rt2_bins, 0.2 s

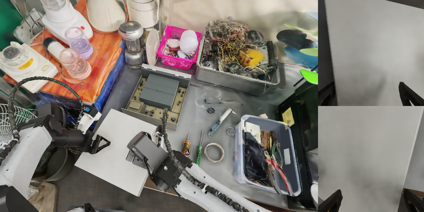R 221 73 99, 32 37 -87, -19 -88 -44, 93. L 271 253 91, 28 -48 -83, -40 -85 36, 93. Camera 84 9 699, 50 4 -86, 9 -100 1

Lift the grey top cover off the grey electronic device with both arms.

0 128 128 128 128 128 129 0 128 128 128 128 129 128 0
